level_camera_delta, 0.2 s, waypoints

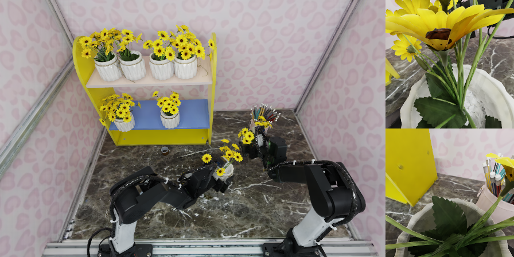R 259 764 560, -34 36 87, 93 2 36, 89. L 127 789 417, 70 33 63, 66 2 -75, 89. Camera 881, -1 77 64, 100 1 0

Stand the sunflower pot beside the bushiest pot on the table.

R508484498509487503466 L543464499509506486466
